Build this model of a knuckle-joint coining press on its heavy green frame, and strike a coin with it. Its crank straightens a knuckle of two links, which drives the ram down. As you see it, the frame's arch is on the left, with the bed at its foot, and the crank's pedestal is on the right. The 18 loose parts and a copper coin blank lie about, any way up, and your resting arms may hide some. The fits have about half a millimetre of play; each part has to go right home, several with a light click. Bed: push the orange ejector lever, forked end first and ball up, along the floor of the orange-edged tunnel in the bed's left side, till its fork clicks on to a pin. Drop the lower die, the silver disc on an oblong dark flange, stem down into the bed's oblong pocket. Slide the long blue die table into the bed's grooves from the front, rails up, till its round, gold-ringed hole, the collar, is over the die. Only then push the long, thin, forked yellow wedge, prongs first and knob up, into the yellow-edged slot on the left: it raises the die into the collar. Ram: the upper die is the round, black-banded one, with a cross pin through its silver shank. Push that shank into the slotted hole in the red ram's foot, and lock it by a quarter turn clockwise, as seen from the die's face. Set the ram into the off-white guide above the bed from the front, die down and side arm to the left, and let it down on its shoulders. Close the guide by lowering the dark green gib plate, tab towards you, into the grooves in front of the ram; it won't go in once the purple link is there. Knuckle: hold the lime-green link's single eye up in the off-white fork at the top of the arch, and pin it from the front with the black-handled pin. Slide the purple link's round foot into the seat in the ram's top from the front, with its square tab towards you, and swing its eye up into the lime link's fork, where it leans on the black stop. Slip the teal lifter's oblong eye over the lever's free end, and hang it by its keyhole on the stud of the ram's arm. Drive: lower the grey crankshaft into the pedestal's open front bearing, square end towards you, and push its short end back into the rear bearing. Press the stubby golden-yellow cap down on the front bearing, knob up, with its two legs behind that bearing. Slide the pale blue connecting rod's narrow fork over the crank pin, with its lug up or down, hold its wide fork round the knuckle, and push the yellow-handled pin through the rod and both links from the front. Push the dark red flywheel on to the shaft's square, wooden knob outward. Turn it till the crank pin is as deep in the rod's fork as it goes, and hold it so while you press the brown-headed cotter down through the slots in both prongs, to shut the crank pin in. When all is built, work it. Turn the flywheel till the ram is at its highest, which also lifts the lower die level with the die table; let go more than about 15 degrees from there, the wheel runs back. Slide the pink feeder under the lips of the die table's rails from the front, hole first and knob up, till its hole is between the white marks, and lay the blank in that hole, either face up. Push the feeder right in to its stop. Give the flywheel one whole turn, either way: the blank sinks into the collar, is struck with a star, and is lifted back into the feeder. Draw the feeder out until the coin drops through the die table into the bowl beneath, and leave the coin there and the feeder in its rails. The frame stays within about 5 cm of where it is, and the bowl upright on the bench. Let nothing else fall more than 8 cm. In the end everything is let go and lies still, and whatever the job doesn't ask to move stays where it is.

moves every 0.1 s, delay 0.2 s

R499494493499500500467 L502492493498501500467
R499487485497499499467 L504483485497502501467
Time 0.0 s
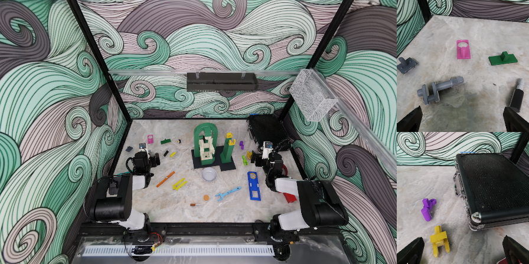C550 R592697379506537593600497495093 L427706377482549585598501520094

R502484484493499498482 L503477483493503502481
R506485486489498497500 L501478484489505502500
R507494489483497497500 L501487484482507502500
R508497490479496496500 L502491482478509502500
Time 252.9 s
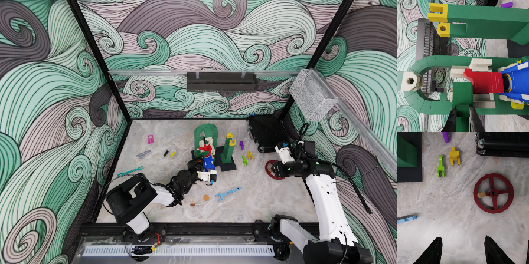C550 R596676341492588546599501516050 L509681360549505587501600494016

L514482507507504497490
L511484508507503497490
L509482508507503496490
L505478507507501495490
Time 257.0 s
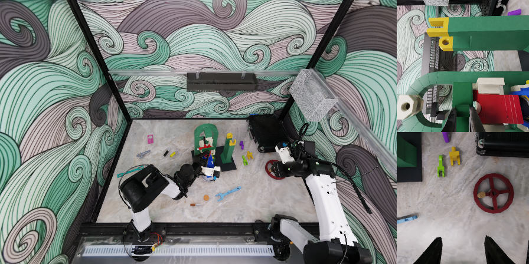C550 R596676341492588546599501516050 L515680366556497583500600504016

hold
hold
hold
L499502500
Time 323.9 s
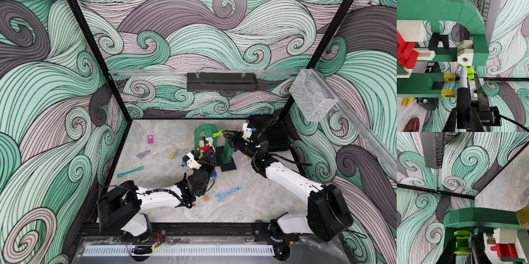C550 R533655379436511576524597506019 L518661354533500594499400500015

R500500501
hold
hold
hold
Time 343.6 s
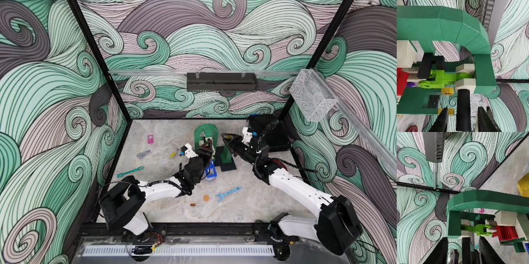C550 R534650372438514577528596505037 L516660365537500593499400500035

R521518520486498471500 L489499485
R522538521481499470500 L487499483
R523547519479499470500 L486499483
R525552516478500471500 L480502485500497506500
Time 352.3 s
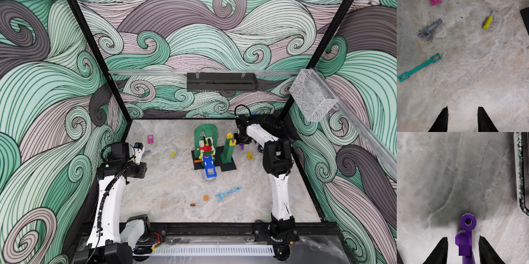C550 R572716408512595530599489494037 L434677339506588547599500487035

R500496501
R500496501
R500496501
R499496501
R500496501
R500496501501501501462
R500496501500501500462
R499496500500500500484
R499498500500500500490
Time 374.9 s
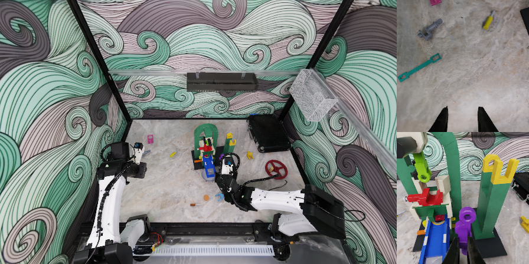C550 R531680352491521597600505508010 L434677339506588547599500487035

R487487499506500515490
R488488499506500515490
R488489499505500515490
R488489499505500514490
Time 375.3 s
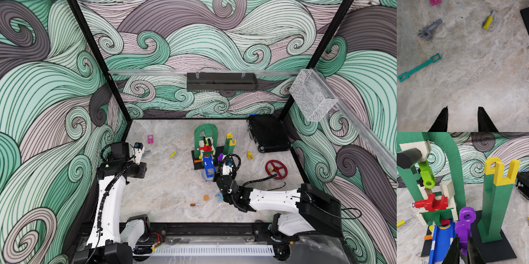C550 R529679352490517598599512508010 L434677339506588547599500487035

R488488499505500514490
R488488500505499515490
R488488500505499515490
R488489501505499515490
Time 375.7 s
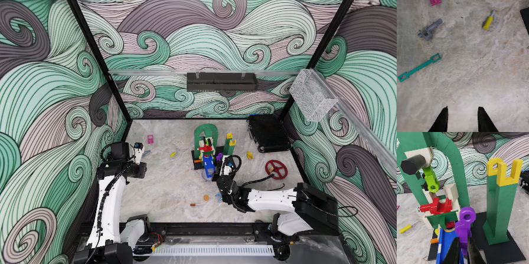C550 R528678353489514598598519509010 L434677339506588547599500487035

R489490501505499514490
R488490501504499514490
R488489501504498515490
R487489502504498515490
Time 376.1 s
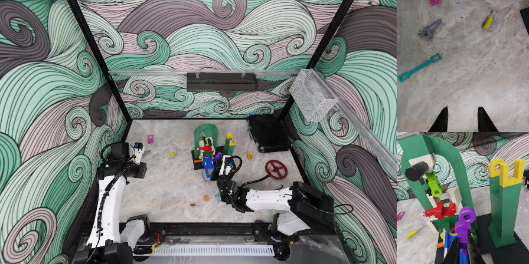C550 R527677353488511599596525509010 L434677339506588547599500487035

R486488502505497515490
R486489503505497515490
R485488503505496515490
R485488504504496515490
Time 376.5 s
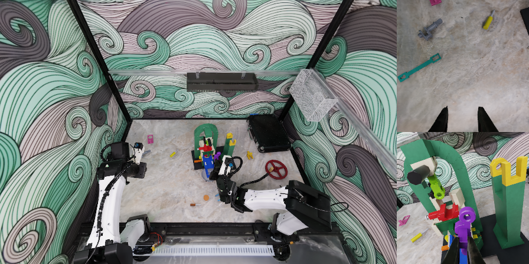C550 R525677354487508599595531510010 L434677339506588547599500487035

R485487505504496515490
R485487508504496515490
R485487510505496515490
R485486509505496514490
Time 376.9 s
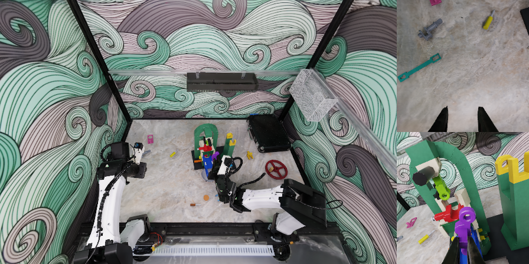C550 R523678355484506599592536512010 L434677339506588547599500487035

R485484509505496514490
R486483510505497513490
R486483511504497512490
R487485511504497511490
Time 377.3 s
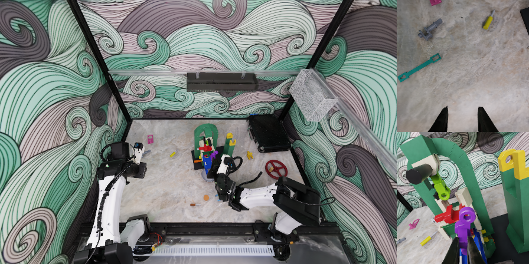C550 R522678357483505598591539514010 L434677339506588547599500487035

R488485507504497511490
R488486504504497510490
R489486503504498509490
R489486502504498509490
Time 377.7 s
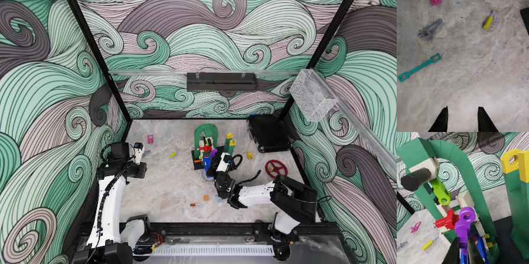C550 R521678359483504598590541514010 L434677339506588547599500487035

R490486502503498509490
R490486502503498509490
R491488502503498508490
R494492501502498505490
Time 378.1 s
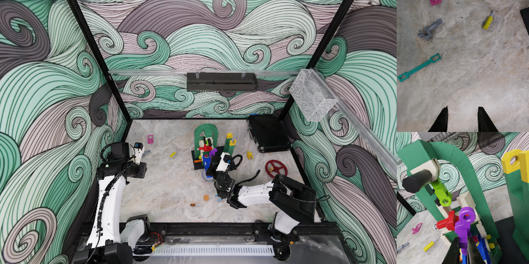C550 R520677360482502598589544515010 L434677339506588547599500487035

R497497500
R499498499
hold
hold
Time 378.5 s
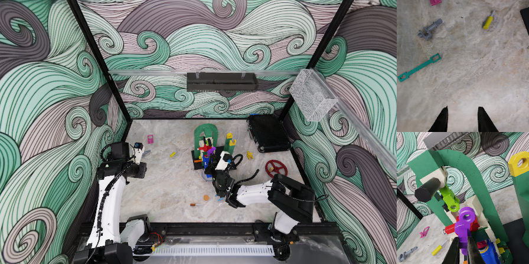C550 R519675360481500598586548517010 L434677339506588547599500487035

hold
R500500503
R499499506499500500490
R499499507
R500501506
R501505503498500498490
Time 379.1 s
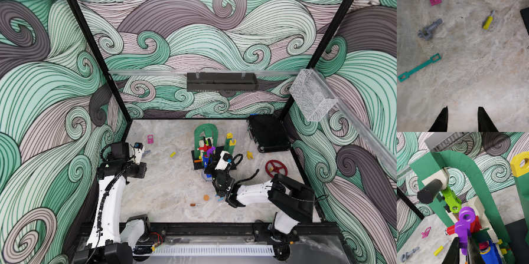C550 R518674361480499598585549518010 L434677339506588547599500487035

R501509502498500497490
R501512502498500497490
R502511502498500497490
R502510502498501497490
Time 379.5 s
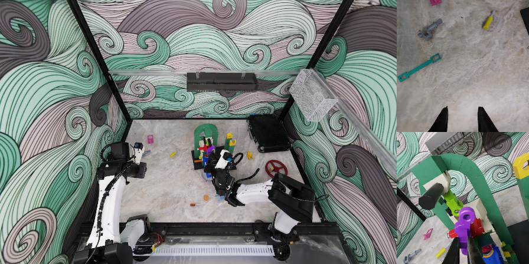C550 R518674361480499598585550518010 L434677339506588547599500487035

R503507501
R503507501
R503507501
R503507501
R502507501
R502507501
R502506501
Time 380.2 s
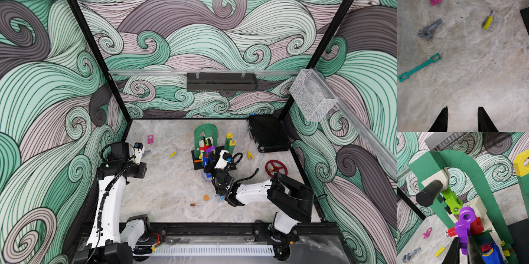C550 R518675361479500598585549518010 L434677339506588547599500487035

R502504501
R501502500
hold
hold
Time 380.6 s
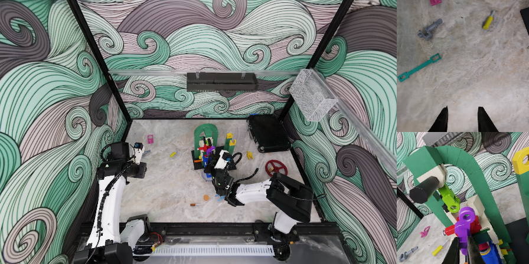C550 R518676362480501598586548517010 L434677339506588547599500487035

hold
hold
R502501499
R502502499
R502501499
R502500500
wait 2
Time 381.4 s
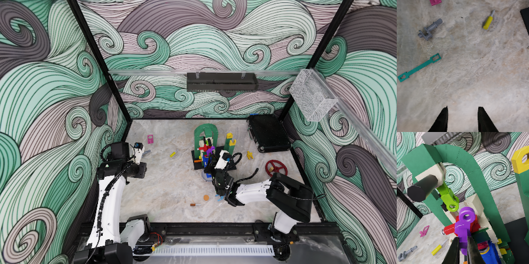C550 R518676362480501598586548517010 L434677339506588547599500487035

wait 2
R501500501
R501500502
R500500503
R500500504
R499500504
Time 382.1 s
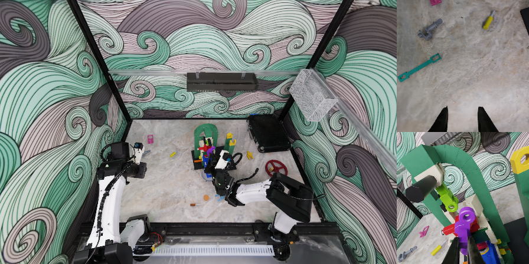C550 R519676362480501598586548517011 L434677339506588547599500487035

R497501504
R497500504
R497500506
R497500506
R497500505
R497500505
R497500505
R497500505
R497500505
R497500505
R497500505
R497500505
R497500505
R497500505
R497500505
R497500505
R496500502
R496500499
R496500498
R497501496
R497501496
R496501496
R496500496
R497501496
R497501496
R497501496
R498500497
R498501498
R499501498
R499501498
R499501498
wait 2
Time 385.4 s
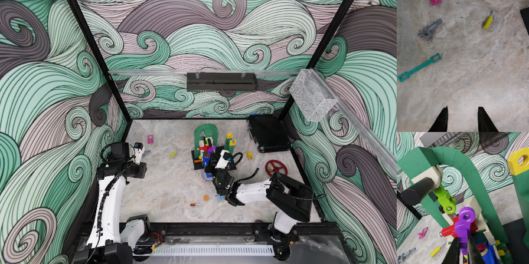C550 R519676362481501598586548516011 L434677339506588547599500487035

hold
hold
R500500500
R499500500500499500490
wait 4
R500500502
R501500504
R501500505
R500500506
R498500506
R498500508
R499500507
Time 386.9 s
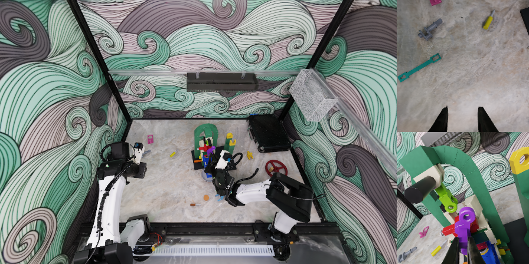C550 R519676362480501598586548517011 L434677339506588547599500487035

R499500506
R499500506
R499500506
R499500506
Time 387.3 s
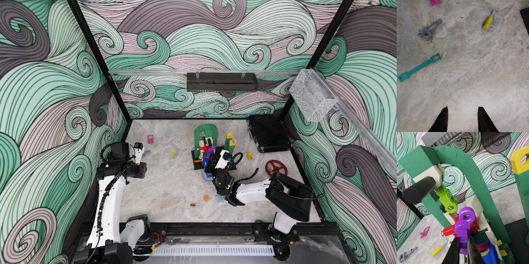C550 R519676362479500598586549518011 L434677339506588547599500487035

R499500505
R499500503
R499501502
hold
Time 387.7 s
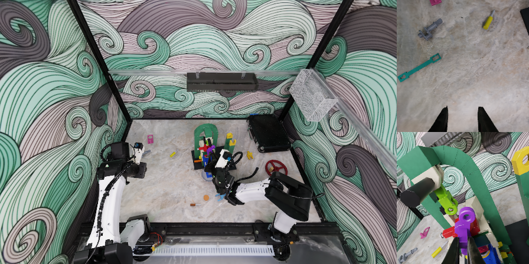C550 R519676363480500598585549518011 L434677339506588547599500487035

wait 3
R500501502
R499500505
R499500507
R498501508
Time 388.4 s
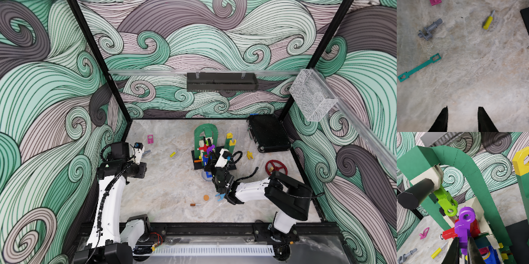C550 R518676364480500598586549518011 L434677339506588547599500487035

R499501508
R499500508
R499500508
R498501508
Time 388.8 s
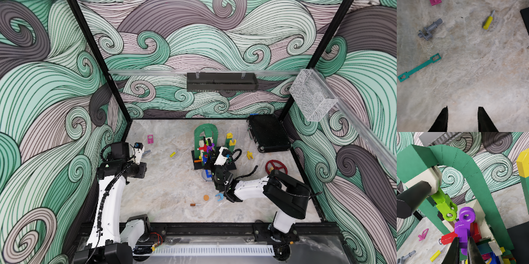C550 R518676367480501598586548517011 L434677339506588547599500487035

R498501508
R499500508
R499501505
R499501502
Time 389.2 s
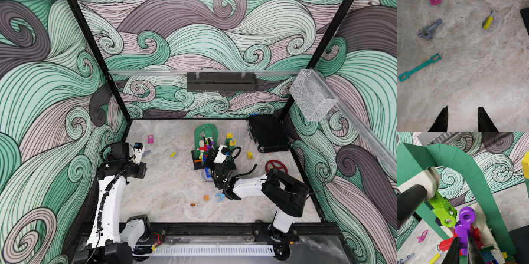C550 R517676370480501598586549517011 L434677339506588547599500487035

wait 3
R498501499501500496490
R496501499501500494490
R496500499502501489490
R495500498503501485490
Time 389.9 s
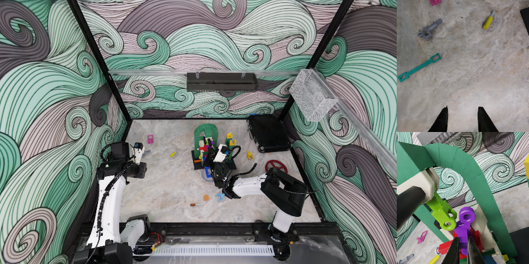C550 R517676371480501598586547517011 L434677339506588547599500487035

R496500499503501483490
R496500499503501483490
R497500499503501483490
R496500499503501483490
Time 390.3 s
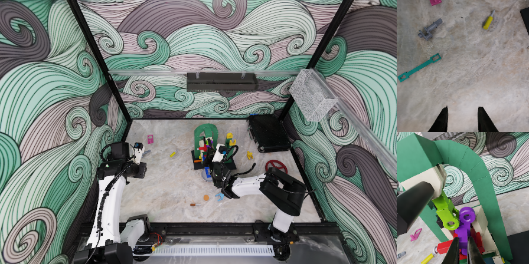C550 R516676371480501598591537518011 L434677339506588547599500487035

R495500499504501478490
R494500499505500474490
R494500499505500474490
R494501499504500475490
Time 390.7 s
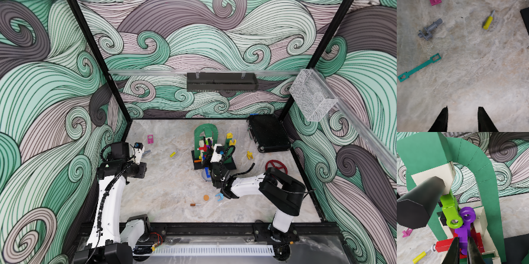C550 R515676370481501598595523519010 L434677339506588547599500487035

R495501499504501477490
R495501499504501478490
R496501499503501483490
R498501499502501489490
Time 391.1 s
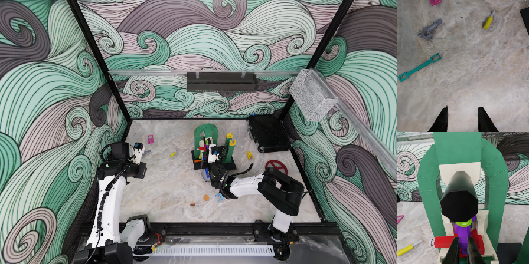C550 R514676370481501598598503519010 L434677339506588547599500487035

R498501500501501493490
R499501500501500494490
R499501500501500494490
R500501500500500497490
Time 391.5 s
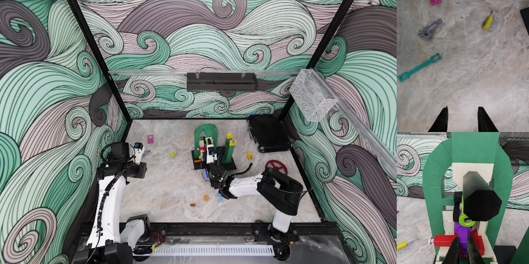C550 R513676370481501598598498519010 L434677339506588547599500487035

R502500501500500500490
R503500502
hold
R501500501500500499521
R501500501500500499521
R501500501500500500517
R503494501501501504500
R503491500502501506500
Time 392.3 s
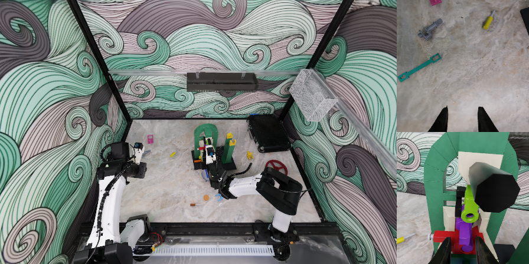C550 R513678370480503598598493520030 L434677339506588547599500487035

R502491500502501506500
R502491499502501505500
R502492499502501505500
R501493499501500504500
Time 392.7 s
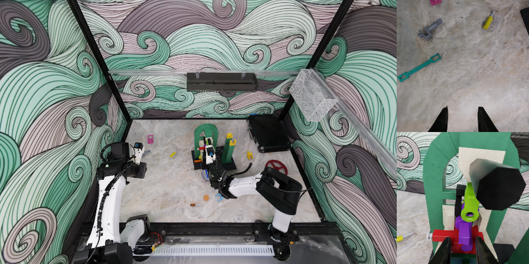C550 R513678370480503598598493520030 L434677339506588547599500487035

R501495499501500503500
R501496499
R501497499
R501497499
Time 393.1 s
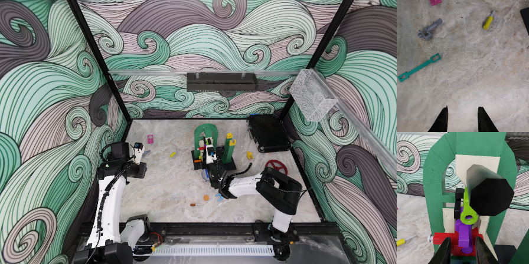C550 R513677370480501598598496520030 L434677339506588547599500487035

R501498499
hold
hold
R501502500
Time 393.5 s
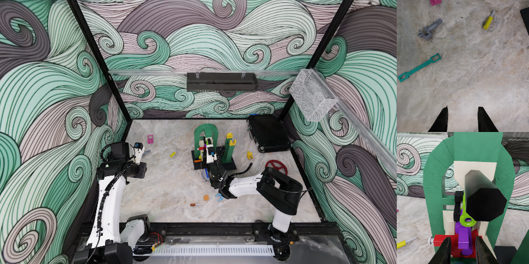C550 R513676370480500598598497520030 L434677339506588547599500487035

R501502500
R500502500
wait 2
R500501497 L496490499498503503505
R499501494 L491481498496505506505
R500501491 L483485504493510511500
R501500489 L478495508491513514500
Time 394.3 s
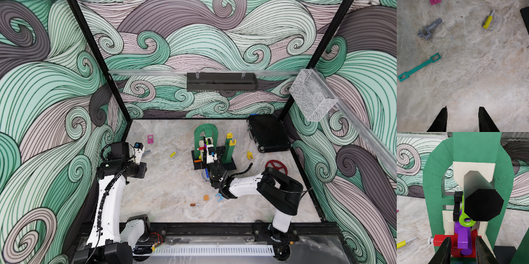C550 R514676370480501598598497520030 L433675339506589546599501485039

R501500486 L475510510487517516500
R500499483 L474516511486519517500
R501499482 L473515512487520517500
R502498481 L473515513488521516500
